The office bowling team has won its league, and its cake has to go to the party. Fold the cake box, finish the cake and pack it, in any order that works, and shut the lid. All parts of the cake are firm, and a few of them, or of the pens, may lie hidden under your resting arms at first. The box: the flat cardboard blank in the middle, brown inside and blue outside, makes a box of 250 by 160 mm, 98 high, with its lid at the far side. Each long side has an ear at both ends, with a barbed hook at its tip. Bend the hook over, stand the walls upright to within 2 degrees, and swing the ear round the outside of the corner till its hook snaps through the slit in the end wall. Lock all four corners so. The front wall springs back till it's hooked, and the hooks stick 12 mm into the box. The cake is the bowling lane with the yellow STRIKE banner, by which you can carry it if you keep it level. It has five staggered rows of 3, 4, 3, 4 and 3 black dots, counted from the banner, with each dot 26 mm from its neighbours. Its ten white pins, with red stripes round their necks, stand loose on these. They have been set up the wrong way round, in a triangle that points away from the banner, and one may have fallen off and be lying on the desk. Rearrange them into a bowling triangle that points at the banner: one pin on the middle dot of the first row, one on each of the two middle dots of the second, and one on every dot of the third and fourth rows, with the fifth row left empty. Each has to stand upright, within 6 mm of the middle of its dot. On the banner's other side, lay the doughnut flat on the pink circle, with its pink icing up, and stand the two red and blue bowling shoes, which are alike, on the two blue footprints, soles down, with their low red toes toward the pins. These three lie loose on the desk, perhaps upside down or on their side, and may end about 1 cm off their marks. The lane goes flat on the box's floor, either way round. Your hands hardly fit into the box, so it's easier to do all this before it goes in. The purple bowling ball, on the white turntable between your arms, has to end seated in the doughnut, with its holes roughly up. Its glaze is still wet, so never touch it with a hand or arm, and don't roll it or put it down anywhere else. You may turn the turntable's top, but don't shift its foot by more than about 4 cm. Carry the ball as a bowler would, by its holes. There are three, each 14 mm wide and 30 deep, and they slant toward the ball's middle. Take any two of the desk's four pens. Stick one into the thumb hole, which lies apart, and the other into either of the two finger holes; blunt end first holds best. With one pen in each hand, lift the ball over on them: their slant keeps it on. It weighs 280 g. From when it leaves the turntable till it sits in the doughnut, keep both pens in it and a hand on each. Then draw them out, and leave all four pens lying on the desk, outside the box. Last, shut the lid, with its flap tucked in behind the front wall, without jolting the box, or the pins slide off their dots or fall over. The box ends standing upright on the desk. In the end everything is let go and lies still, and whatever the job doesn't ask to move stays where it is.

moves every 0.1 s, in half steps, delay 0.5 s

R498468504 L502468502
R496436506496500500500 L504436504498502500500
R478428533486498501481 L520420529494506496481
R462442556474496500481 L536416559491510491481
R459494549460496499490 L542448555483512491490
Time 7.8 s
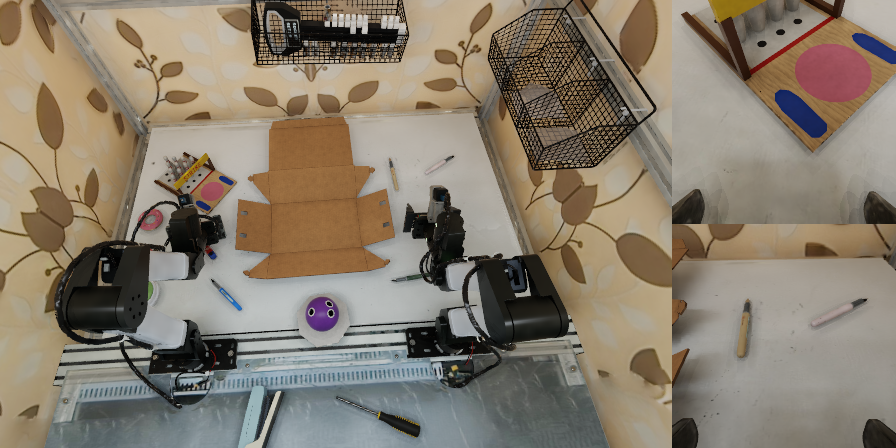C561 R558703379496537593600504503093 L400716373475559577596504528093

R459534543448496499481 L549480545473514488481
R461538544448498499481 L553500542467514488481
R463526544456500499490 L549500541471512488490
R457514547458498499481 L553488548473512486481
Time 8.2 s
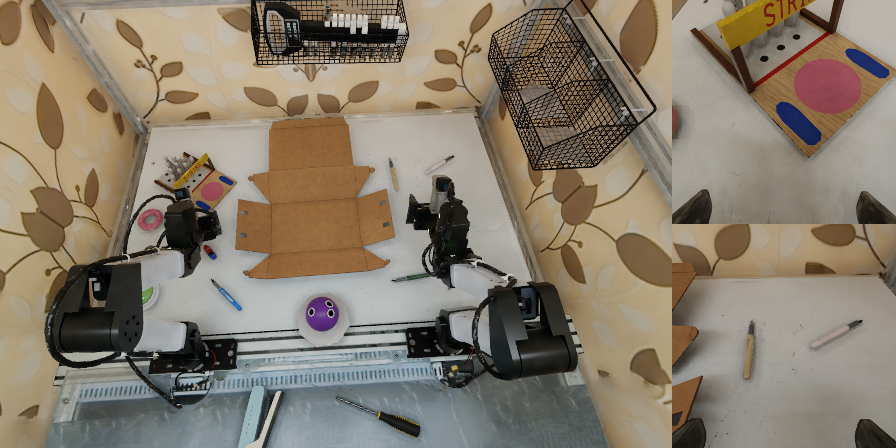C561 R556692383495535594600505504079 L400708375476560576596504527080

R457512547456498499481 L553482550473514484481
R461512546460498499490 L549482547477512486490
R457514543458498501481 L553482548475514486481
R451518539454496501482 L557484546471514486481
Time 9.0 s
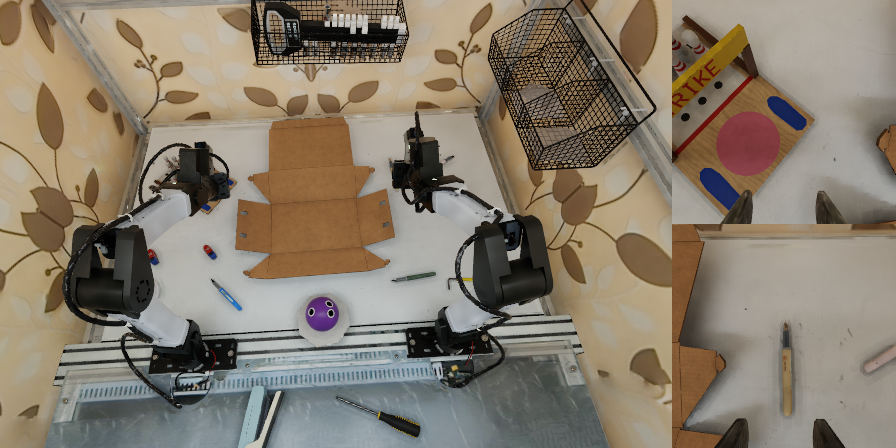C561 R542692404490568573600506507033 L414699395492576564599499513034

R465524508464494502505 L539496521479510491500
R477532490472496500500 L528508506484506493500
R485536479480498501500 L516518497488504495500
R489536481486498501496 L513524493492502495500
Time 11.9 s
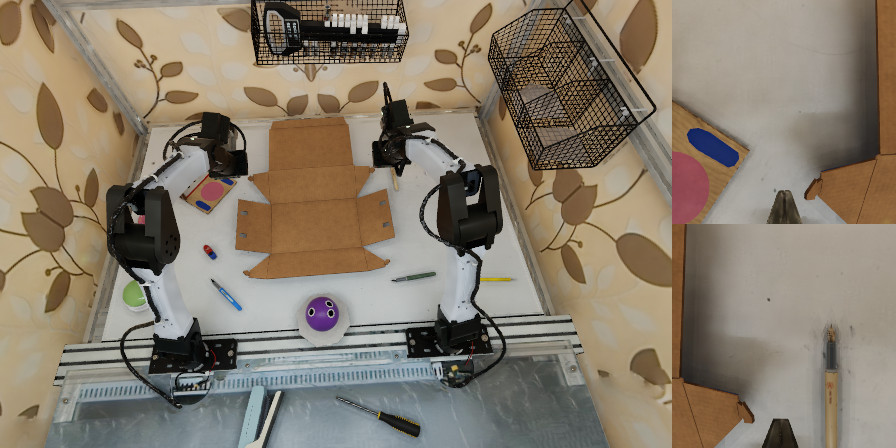C561 R531702417488588545599509509000 L427703408507588547600491503001

R498532500 L500532498
R496546500 L498544496
R496550502 L500546500
R492544505 L502540502
R489536509 L506532506
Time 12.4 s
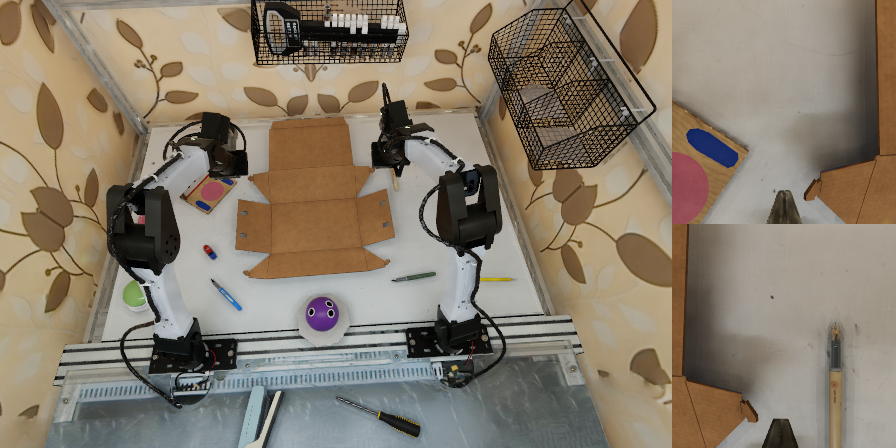C561 R530703417487589545599510510000 L427703408507588547600491503001

R481516509 L513514509
R478500507 L519498509
R478488505 L522486507
R482484503 L518482505
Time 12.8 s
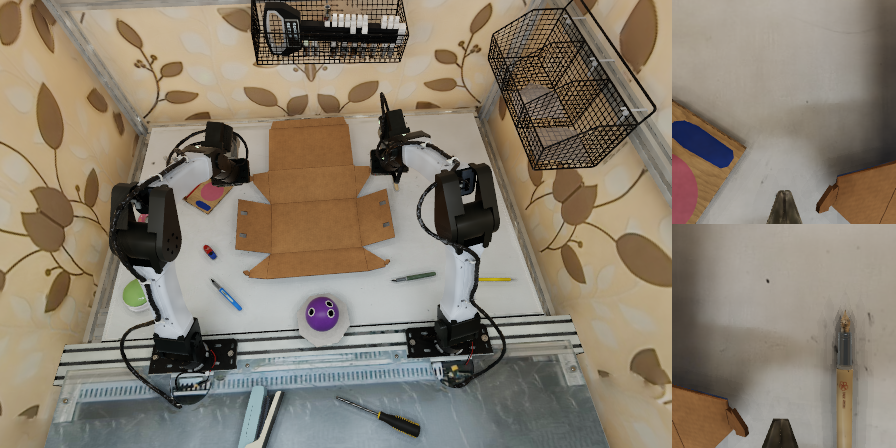C561 R530710415488590542599509509000 L427711406507589545600491503001

R486482501 L516480503
R486480501 L514478503
R490480503 L508478505
R492478503 L508476505
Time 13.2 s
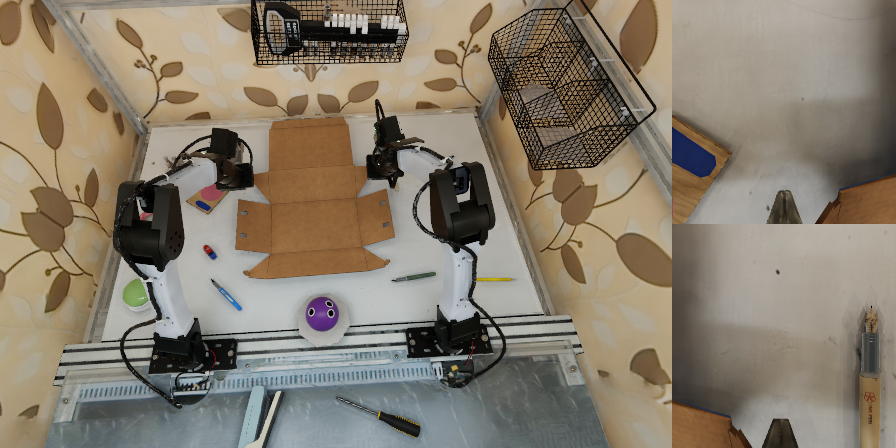C561 R527714415487589543599510510000 L429714406508589545599490503001

R492478505 L508474507
R496478506 L506476506
R496478506 L504474506
R497478508 L502476506
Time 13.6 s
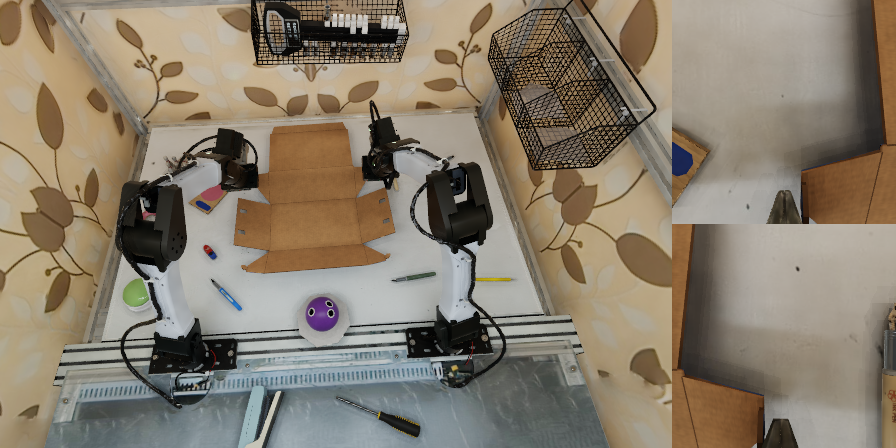C561 R524714414485589542599511510000 L433714406509589545599489502001

R498478506 L502476506
R496478506 L502474506
R496478506 L502474506
R496478506 L502476506
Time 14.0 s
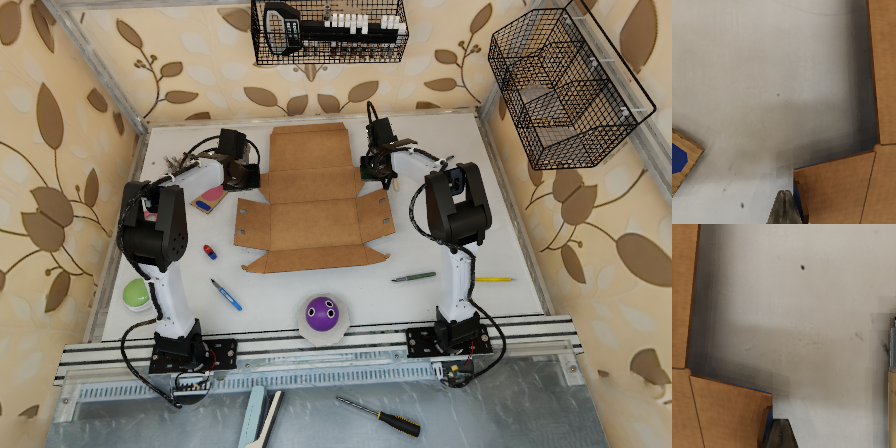C561 R523714414486589543599510510000 L433714406507589545599490503001

R496478506 L502474506
R496478506 L502474506
R495478508 L502474506
R497480508 L502474506
R498484506 L504476506
R500488504 L504476506
R500488504 L503476508
R500488504 L503476508
R500488504 L503476508
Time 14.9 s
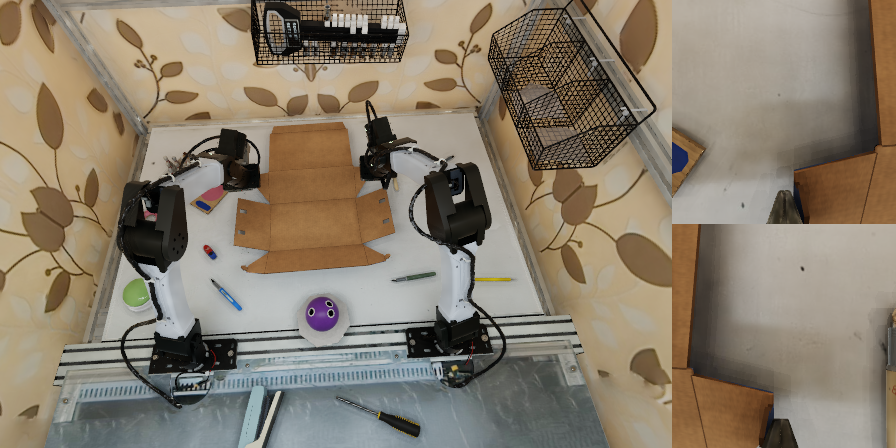C561 R523713414487589543599509509000 L433714406507589545599490503001

R500488504 L503478508
R500488504 L503476508
R500488504 L503478508
R500490504 L503480508
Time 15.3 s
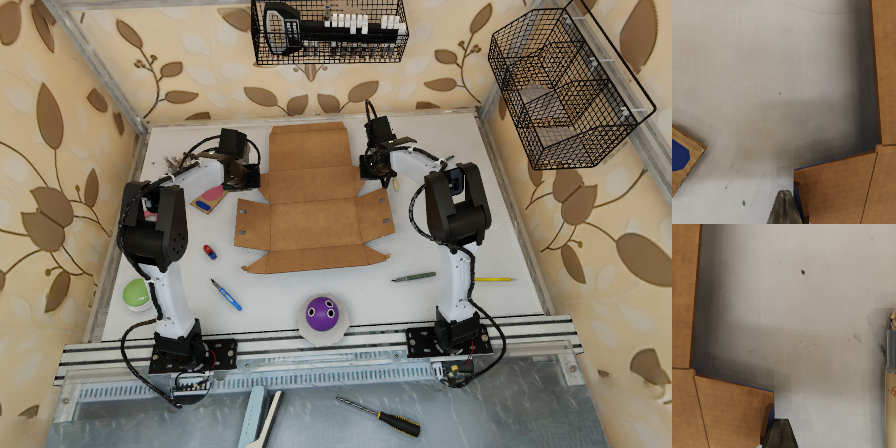C561 R523713414487589543599509509000 L433714405506589545600491503001

R500490504 L503480508
R500492502 L504480506
R500492502 L504482506
R500492502 L504482506
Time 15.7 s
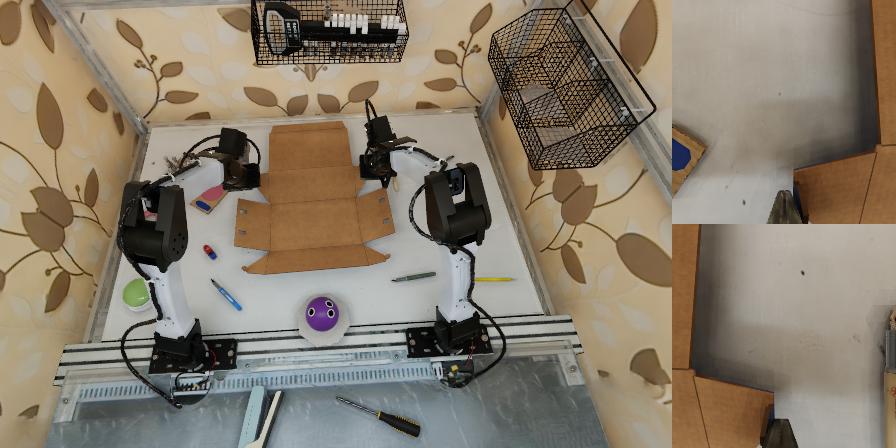C561 R523713414488589543599509509000 L433714406506589545600491503001

R500492502 L504482506
R500494502 L504482506
R500492502 L504482506
R500494502 L504482506
R500492502 L504482506
R500494502 L502484504
R500492502 L502486504
R500492502 L502488502
R500494502 L502490502
R500494502 L502490502
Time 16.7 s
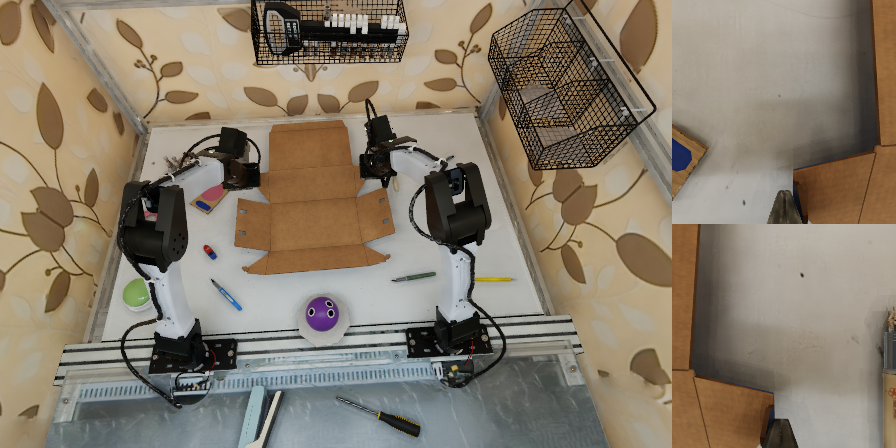C561 R523712414488589544599509509000 L433713406506589545600491503001

R500494502 L502490502
R500494502 L502490502
R500494502 L502492502
R500494502 L500494502
R500494502
R498494502
R500494502
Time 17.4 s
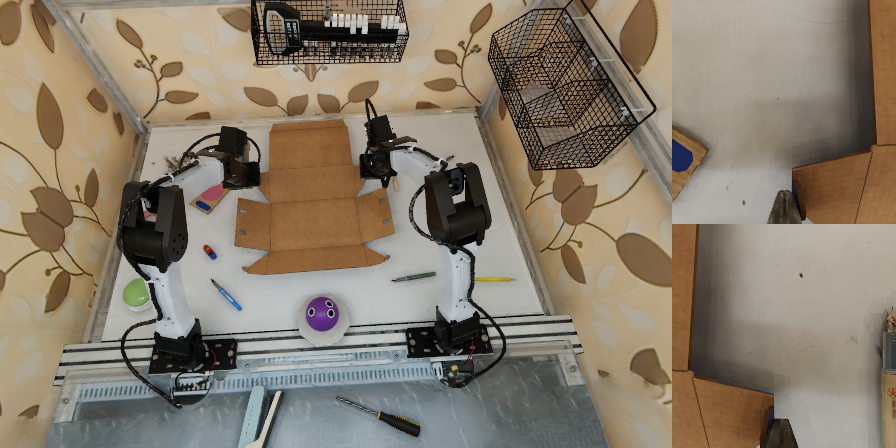C561 R523712414488589544599509509000 L434712406506589546600491503000

R500494502
R516484497 L482492495
R530476494 L469482488
R536458472496500500500 L468464466494498500500
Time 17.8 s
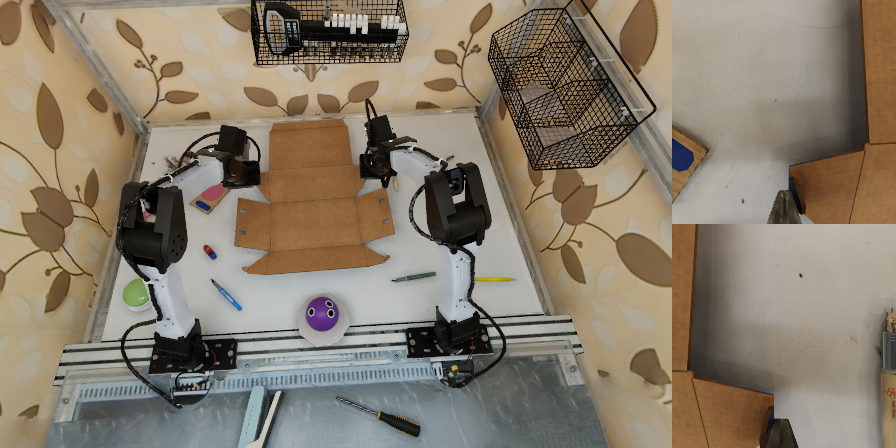C561 R523712414488589544599509509000 L434711406507588547600491503000

R535454448490500499500 L472458442490500501500
R534478416478500495500 L480478412478500503500
R529504394470500494500 L487504393470500502500
R528526382462500492500 L490532377460500501500
R526536408466500494500 L488548401462498503500
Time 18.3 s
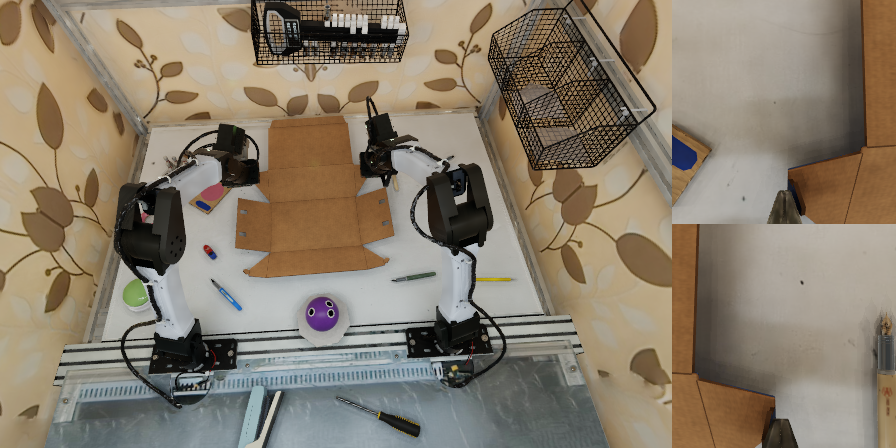C561 R523709415487588546599510510000 L433708407508587548599490503000

R520534407466502494500 L493544399462498501500
R517530401464502494500 L495538395462498501500
R518526385462502494500 L496532377460498501500
R514522407468502496500 L494528401468498502500
